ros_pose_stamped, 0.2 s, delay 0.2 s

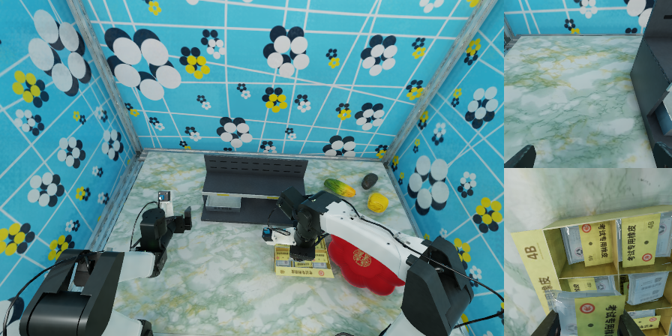R 252 -105 93, -1 1 -100, 99 -15 -1, 42. L 388 304 82, 92 2 -40, 3 -100 1, 93. Camera -51 45 797, 67 0 -74, 3 -100 3
right_pose: {position: {x: 0.2518, y: -0.1054, z: 0.0933}, orientation: {x: -0.758, y: -0.652, z: -0.002, w: 0.006}}
right_gripper: {position: 0.0424}
left_pose: {position: {x: 0.3884, y: 0.3044, z: 0.0822}, orientation: {x: -0.837, y: -0.015, z: -0.547, w: 0.003}}
left_gripper: {position: 0.0928}

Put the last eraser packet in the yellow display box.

right_pose: {position: {x: 0.2532, y: -0.0711, z: 0.0730}, orientation: {x: -0.713, y: -0.701, z: 0.008, w: -0.003}}
right_gripper: {position: 0.0387}
left_pose: {position: {x: 0.3884, y: 0.3043, z: 0.0822}, orientation: {x: -0.837, y: -0.014, z: -0.547, w: 0.003}}
